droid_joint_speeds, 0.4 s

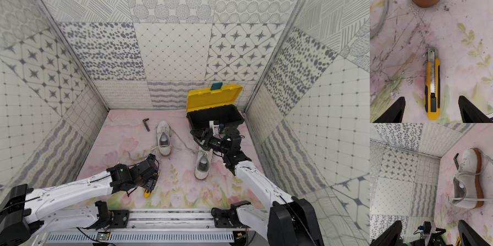R joints 12 69 37 18 -46 65, 321 -116 249, 51 84 -17, 11 -26 -96, 78. L joints -57 71 43 -45 -14 -35, 167 118 92, 34 -12 -93, -35 -94 0, 73. Camera -43 -61 800, 63 -1 -78, 0 -100 1

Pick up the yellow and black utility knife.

[0.21, 0.19, -0.10, 0.51, 0.03, 0.45, 0.14, 0.00, 0.03, -0.09, 0.13, 0.01, 0.00, 0.19]
